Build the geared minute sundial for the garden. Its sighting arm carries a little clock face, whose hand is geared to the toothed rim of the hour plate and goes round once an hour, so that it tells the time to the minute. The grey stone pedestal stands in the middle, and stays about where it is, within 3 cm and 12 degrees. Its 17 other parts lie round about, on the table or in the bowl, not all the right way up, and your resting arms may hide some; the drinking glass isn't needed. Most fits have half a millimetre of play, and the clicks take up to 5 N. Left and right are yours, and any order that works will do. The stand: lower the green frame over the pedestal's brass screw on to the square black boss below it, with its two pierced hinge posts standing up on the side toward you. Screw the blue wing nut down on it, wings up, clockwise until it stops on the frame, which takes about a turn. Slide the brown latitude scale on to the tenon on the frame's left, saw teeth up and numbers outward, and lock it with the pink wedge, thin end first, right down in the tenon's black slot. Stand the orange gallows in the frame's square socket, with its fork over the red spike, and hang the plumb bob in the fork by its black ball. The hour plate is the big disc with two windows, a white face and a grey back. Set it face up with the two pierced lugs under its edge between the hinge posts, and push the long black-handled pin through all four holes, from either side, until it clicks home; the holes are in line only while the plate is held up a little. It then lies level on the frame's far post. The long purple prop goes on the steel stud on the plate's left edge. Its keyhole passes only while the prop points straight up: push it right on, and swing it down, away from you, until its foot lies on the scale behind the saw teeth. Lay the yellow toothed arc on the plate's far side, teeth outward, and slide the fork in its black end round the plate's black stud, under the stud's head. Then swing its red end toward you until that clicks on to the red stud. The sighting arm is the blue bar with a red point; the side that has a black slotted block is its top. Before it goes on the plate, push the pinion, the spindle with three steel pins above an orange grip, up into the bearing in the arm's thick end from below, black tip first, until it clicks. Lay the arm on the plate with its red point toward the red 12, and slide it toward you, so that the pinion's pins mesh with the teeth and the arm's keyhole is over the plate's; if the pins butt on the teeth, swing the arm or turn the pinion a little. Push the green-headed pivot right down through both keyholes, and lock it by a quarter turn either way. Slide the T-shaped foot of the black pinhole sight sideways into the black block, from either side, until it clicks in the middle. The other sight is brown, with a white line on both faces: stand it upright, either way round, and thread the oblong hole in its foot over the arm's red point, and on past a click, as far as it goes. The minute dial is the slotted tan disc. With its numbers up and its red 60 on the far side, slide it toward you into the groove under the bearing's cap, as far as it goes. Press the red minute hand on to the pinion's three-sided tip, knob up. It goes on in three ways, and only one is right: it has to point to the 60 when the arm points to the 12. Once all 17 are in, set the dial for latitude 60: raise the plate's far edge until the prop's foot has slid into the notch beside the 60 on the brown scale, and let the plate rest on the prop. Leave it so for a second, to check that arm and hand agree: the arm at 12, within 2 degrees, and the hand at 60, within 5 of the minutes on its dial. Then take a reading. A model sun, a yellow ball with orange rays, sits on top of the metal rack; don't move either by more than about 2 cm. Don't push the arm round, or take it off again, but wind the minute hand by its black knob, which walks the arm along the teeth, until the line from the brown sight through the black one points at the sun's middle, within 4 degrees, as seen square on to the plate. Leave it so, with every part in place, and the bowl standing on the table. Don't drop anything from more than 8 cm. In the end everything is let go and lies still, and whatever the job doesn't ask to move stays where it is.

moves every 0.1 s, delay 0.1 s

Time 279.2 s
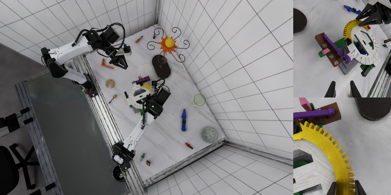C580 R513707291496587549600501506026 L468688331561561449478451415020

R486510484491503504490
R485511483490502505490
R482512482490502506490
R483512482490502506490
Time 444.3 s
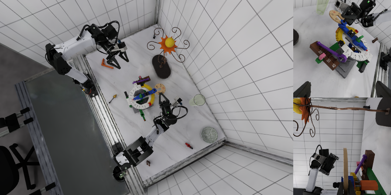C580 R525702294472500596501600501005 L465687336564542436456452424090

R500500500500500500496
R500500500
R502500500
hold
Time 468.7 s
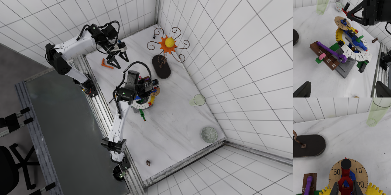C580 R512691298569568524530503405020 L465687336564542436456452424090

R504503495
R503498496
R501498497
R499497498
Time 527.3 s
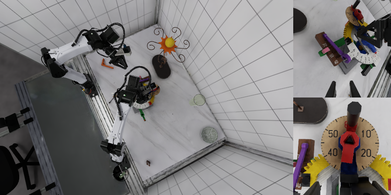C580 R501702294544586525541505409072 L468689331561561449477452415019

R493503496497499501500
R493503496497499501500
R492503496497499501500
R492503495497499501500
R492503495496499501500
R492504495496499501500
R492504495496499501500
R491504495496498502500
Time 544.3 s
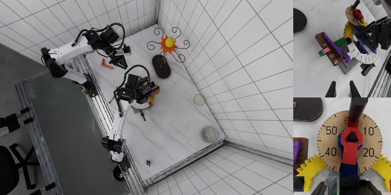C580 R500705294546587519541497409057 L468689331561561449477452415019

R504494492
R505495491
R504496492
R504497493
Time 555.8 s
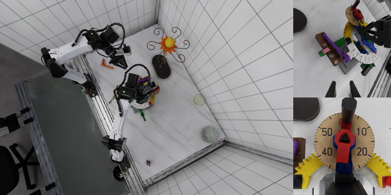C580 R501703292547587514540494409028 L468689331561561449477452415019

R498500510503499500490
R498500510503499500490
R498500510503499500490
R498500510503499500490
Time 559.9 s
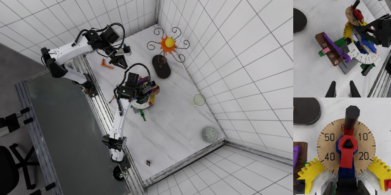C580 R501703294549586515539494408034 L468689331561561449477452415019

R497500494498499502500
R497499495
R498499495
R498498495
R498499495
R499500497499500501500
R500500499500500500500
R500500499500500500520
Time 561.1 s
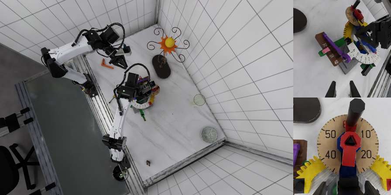C580 R501704294548586515539494408054 L468689331561561449477452415019

R501499498
R494490491497500501500
R487481484495500501500
R485462481499499501500
R486448480503498500500
R500460471504496500500
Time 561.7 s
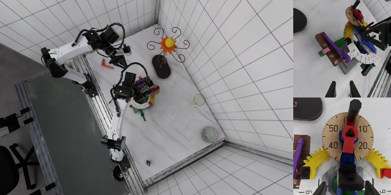C580 R497697292547587516542494409054 L468689331561561449477452415019

R513472463506495500500
R517486455504493501500
R521491459505493500500
R517495470505492499500
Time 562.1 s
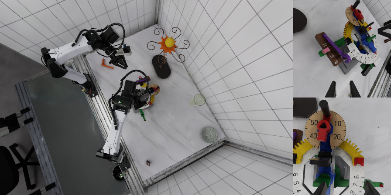C580 R501693276545587519545496411054 L468689331561561449477452415019

R512499472504491499500
R511500471504491499500
R512500466503491499500
R510495477504493499500
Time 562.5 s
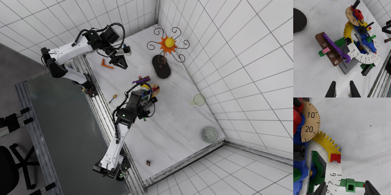C580 R504696265543588521550496413054 L468689331561561449477452415019

R509496477504492499500
R509500475503492499500
R508506465501491500500
R508500475502493499500
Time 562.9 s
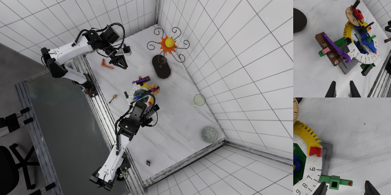C580 R506699255542588523554496416054 L468689331561561449477452415019

R506499476503492499500
R506502474503491499500
R505507465502490500500
R505502475503492499500
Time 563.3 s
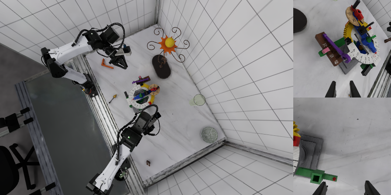C580 R508701244540588525558497418054 L468689331561561449477452415019

R503501478503490499500
R503503476503489499500
R503508466502489499500
R503507462503489499500
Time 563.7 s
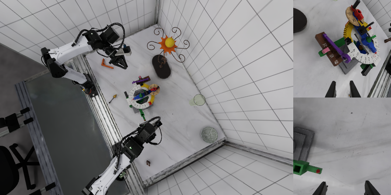C580 R510704233538588527562498421054 L468689331561561449477452415019

R501506465503487498500
R500507467503486498500
R497509468503486499500
R495510468503486499500
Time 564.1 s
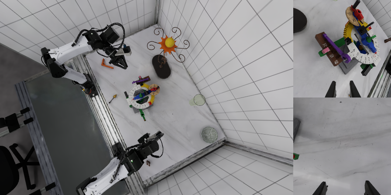C580 R511708218536588530565498424054 L468689331561561449477452415019

R493510468503485500500
R492506481503487500500
R491506481503487500500
R490508478503486500500
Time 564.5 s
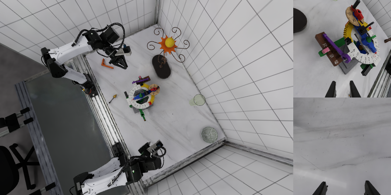C580 R511711208535588533570499429054 L468689332561561449477452415019

R490509473503489500500
R489511472503488500500
R487512474503487501500
R488511479504487501500
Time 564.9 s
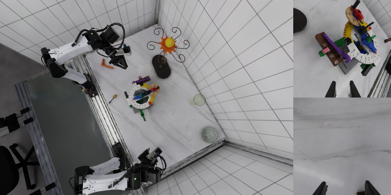C580 R511715195534588534572499431054 L468689331561561449477452415019

R486512478504487501500
R485513477504486500500
R486510482504488500500
R484511482504488500500
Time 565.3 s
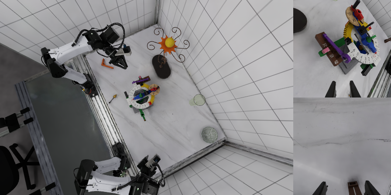C580 R509720183531588534575499434054 L468689331561561449477452415019

R483512481504487500500
R483511481504489500500
R482514481504489499500
R482515482504489498500
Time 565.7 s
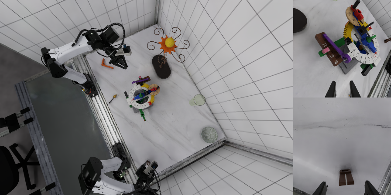C580 R506724174529589535579498439054 L468689331561561449477452415019

R482515482504491499500
R487509493505492499500
R491509499504493498500
R493511500504495499500
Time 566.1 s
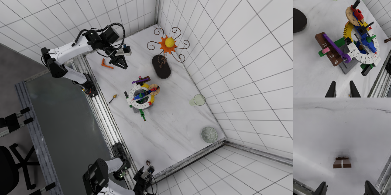C580 R502729167528589536583497444054 L468689331561561449477452415019

R494514499504497499500
R496512498503499499500
R496509498
R497506500
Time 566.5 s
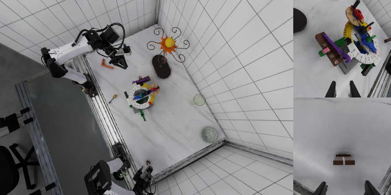C580 R501733165528589536583496445054 L468689331561561449477452415019

R499505504504500500500
R500503509506501500500
R502502512507502501500
R501501512507502501500
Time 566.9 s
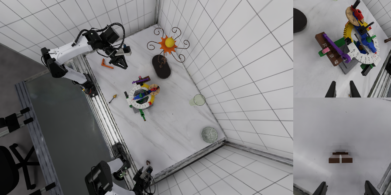C580 R502735164529589536583495445054 L468689331561561449477452415019

R500500512507501502500
R499500512507501502500
R499500511508502502500
R498499510507502502500
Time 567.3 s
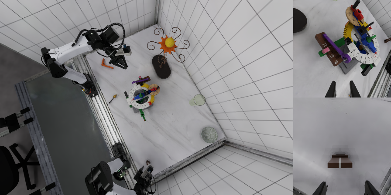C580 R503736165528589536584496445054 L468689332561561449477452415019

R498499510507502501500
R498498510507502501500
R497498510507501501500
R497497510507501501500
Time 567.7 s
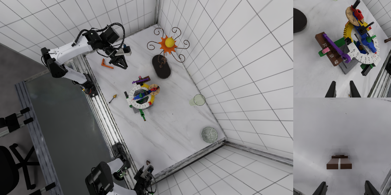C580 R503736165528589536583496445054 L468689332561561449477452415019

R497497510507501501500
R497497510507501501500
R497497510507501501500
R497497510507501501500
R497498509506501501500
R497498507505501501500
R498499505503501501500
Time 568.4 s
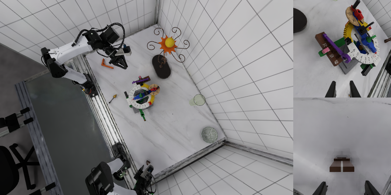C580 R502736166528587539583498445054 L468689332561561449477452415019

R498499504
R498500503
R498500502
R498500502
R498500503
R498500503
R498500503
R498500502
R498500502
R498500502
R499500502
R499500502
R503505503500500500500
R507510503500500498500
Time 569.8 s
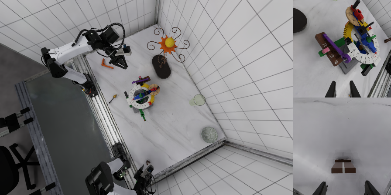C580 R502736167528587540583499444054 L468689332561561449477452415019

R509515505
R511516504
R512515503498500497500
R511511501498501497500
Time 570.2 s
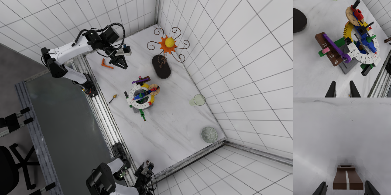C580 R503741170527587542584500445054 L468689332561561449477452415019

R509509500
R507507501499501498500
R506507502
R505506502500500500500
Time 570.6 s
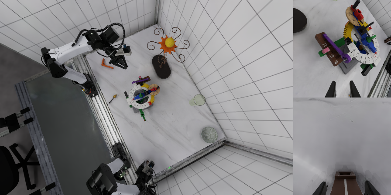C580 R504743171527587541584500445054 L468689332561561449477452415019

R503506502
R502506503500500500500
R501504502
R502502501
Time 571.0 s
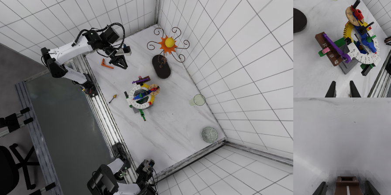C580 R504745173526587542584501445054 L468689332561561449477452415019

R503501499
R503501499
R503501499
R503501499
R502501499
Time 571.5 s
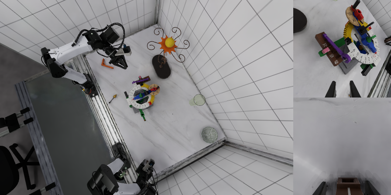C580 R504745173527587542584501445054 L468689332561561449477452415019

R502501499
hold
hold
hold
R501500499500500500460
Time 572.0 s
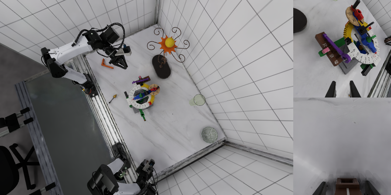C580 R505745172527587542584500445054 L468689332561561449477452415019

R501500500500500500460
R501500500500500500466
R501500500500500500472
R501500499500500500472
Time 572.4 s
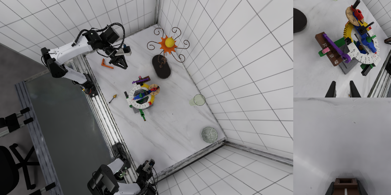C580 R505745173527587542584501445029 L468689332561561449477452415019

R501500499500500500472
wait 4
R495484502501500503490
R490468505503501506490
R489450503500504511490
R488440500496507515490
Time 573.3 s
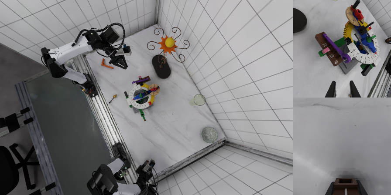C580 R505738173525587543583504444029 L468689332561561449477452415019

R490443502493510521490
R491450504491513525490
R496456510488516526490
R500458511484519525490
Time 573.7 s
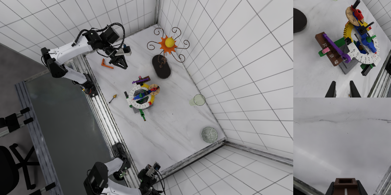C580 R508720174515593533579509439029 L468689332561561449477452415019

R504462517482521520490
R505465519480522515490
R504470522481522509490
R504474522481522504490
